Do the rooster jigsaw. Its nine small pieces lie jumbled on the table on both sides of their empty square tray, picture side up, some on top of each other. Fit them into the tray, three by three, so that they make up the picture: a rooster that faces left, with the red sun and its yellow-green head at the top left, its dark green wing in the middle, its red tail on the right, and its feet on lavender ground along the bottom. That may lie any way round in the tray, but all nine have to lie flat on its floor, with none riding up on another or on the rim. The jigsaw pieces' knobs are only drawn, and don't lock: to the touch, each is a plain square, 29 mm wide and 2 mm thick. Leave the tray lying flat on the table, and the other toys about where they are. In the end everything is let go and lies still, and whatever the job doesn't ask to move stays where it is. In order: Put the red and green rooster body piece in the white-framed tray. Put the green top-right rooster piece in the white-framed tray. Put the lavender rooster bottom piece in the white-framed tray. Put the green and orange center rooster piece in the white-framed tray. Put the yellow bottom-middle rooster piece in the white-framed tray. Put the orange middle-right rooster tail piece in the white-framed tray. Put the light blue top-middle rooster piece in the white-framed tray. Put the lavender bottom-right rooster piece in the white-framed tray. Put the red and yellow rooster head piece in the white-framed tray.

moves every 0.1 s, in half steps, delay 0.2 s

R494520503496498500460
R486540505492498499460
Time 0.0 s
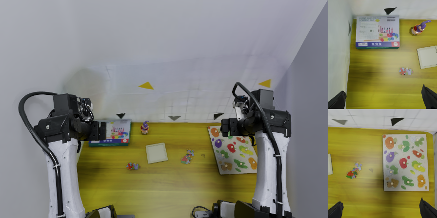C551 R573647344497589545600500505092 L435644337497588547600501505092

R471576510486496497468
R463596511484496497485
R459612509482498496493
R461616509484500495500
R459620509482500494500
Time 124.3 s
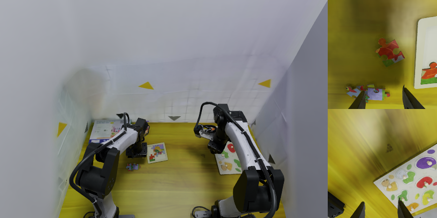C551 R563686341500600501552499585037 L471716345499600496599502511043

L503492510506444497500
L503492506506446497500
L504496504506454497500
L504502496502462498500
L503506490500474498500
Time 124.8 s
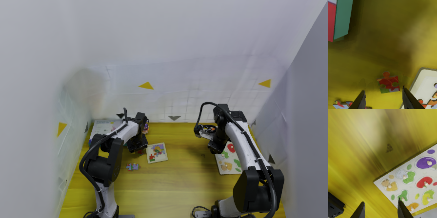C551 R563686341500600501552499585037 L471718353500600497591501542043

L505508490500484498500
L503502490500490498500
L503498490500492498500
L501494492500494498500
L501494492
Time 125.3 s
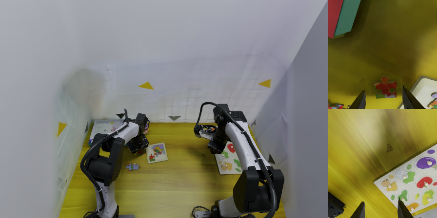C551 R563686341500600501552499585037 L471720354500600498585501552043

L501494492
L501494492
L501492494
L500490498
L500488502
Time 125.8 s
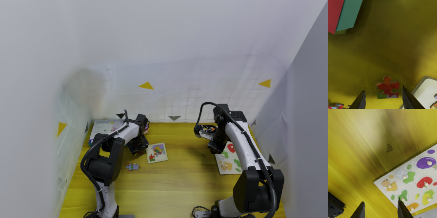C551 R563686341500600501552499585037 L471721353500600497584501554043

L502488504
L500488504
L500488504
L500492502
hold
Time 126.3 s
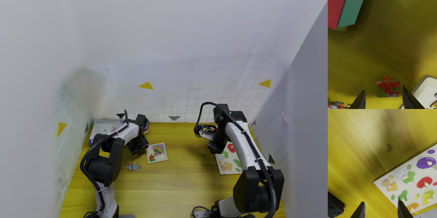C551 R563686341500600501552499585037 L471720352501600497584501554043

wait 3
L504508498
L510514495500498500500
L510520495
L510522497
L504518498
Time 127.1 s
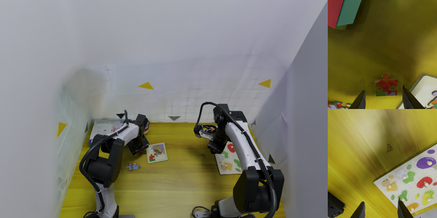C551 R563686341500600501552499585037 L472720352501600498584500554043

L502516498
L502516496
L502514496
L500514496
L500514496
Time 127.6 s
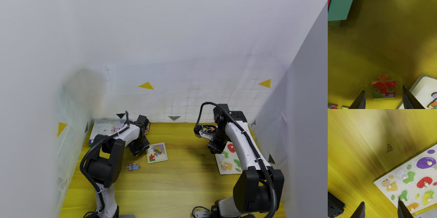C551 R563686341500600501552499585037 L473721352502600500583499555043

L500514496
L500512496
L500512496
L498508498
L498504500
L500504500
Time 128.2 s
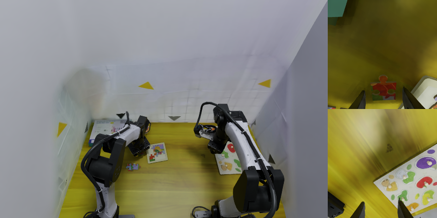C551 R563686341500600501552499585037 L473722352502600499583499555043

L500504500
L500504500
L500504500
L498504500
L500504500
L500504500
L500504500
L498504500
L500504500500500500481
L500504500500500500481
L500504500500500500491
L500504500
L500504498
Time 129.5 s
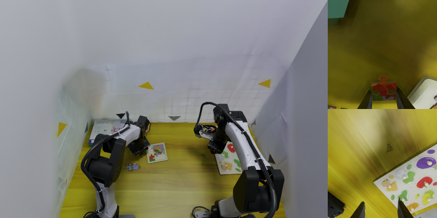C551 R563686341500600501552499585037 L473722352501600499583500555028

L500504498
L500504498498500500506
L500504498
L505482516506500499500
L509458535512500497500
L520444500512528499500
L529430462512556501500
L543430447508598503500
L546436452505628506500
L541456518503646506500
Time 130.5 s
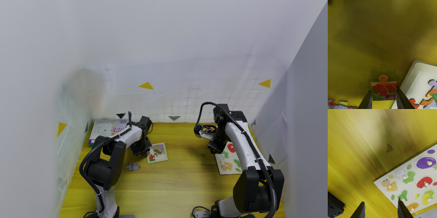C551 R563686341500600501552499585037 L476720351502600500588498547028

L534464571501656506500
L525472580506662503500
L514486547506668501500
L501492512504660502500
L503492508506652501500
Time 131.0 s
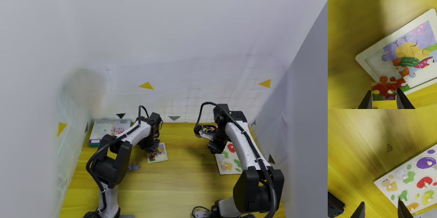C551 R563686341500600501552499585037 L485715351499600498594500465028

L501496506506626503500
L502500502504604502500
L500504498504568502500
L502506498504540500500
L500502498502522500500
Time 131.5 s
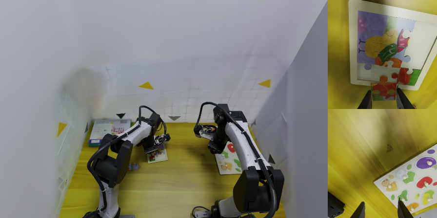C551 R563686341500600501552499585037 L485716351498600500533500406028

L500494500502514500500
L500492502502510500500
L500492502502506500500
L500492502
L500492502
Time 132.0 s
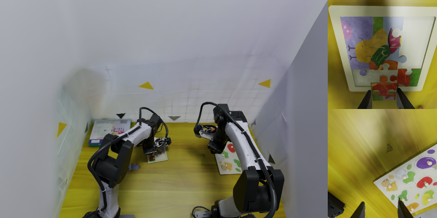C551 R563686341500600501552499585037 L485718351498600500522501402028

L500492502
L500492502
L500492502
L500492502
L500492502
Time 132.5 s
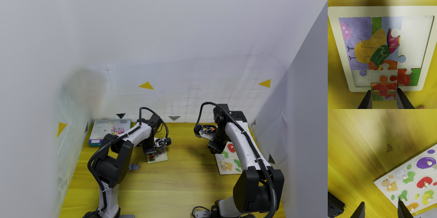C551 R563686341500600501552499585037 L485718351498600500520501402028

L500492502
L500492502
L506500501
L512508499
L512514497
L508520497
L500520496
L498520496
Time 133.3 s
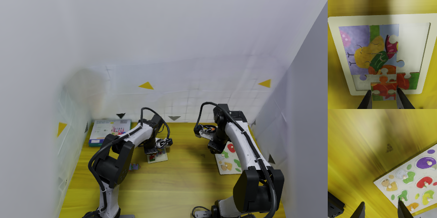C551 R563686341500600501552499585037 L487718351498600502518502402028

L498518496
L498516496
L498516496
L496516496
L496516496
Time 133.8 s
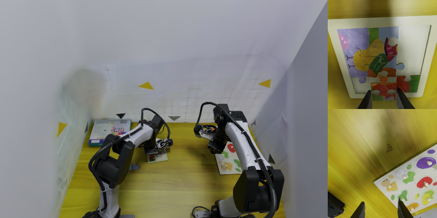C551 R563686341500600501552499585037 L487719351499600502517503402028

L496514496
L498512496
L498510498
L498506498
hold
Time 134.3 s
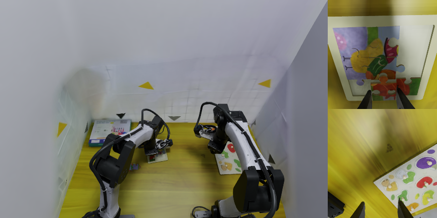C551 R563686341500600501552499585037 L487720350498600502519502402028

hold
hold
hold
L500500502500502500514
L500500500500502500511
L500500502500502500505
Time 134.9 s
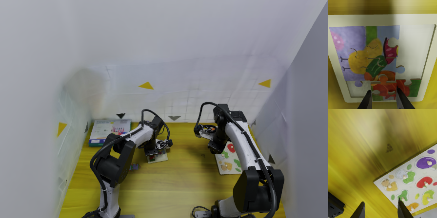C551 R563686341500600501552499585037 L487721350498600501520502402031

hold
hold
hold
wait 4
L509474517506500497500
L515450533512500495500
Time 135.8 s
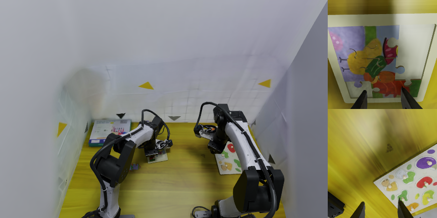C551 R563686341500600501552499585037 L487721350498600501519501402039

L504432518508484497505
L490424495504468500505
L467426461498444504500
L456420448501426506500
L444440431499414510500
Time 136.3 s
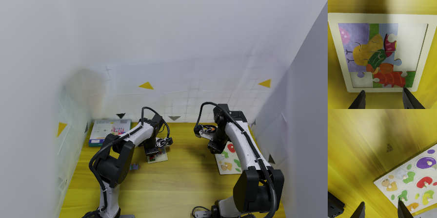C551 R563686341500600501552499585037 L486716349496600498525499403043

L431470414495408516500
L433504418490406519500
L438520428492404523500
L457522458498404526500
L469520481502404526500
